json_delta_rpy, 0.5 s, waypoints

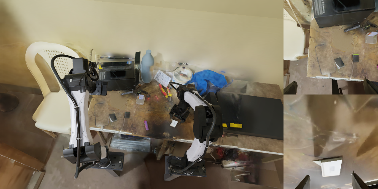R 267 -176 36, -20 9 -98, -49 -87 2, 55. L 282 275 303, 48 0 -88, 1 -100 1, 92. Camera -150 32 970, 53 2 -85, 7 -100 2

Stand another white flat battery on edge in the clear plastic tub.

{"right": {"position": {"x": -1.7, "y": -0.6, "z": -22.4}, "rotation": {"roll": 0.0, "pitch": 0.1, "yaw": -0.4}, "grip": 0.61}, "left": {"position": {"x": -0.1, "y": 0.0, "z": 0.1}}}
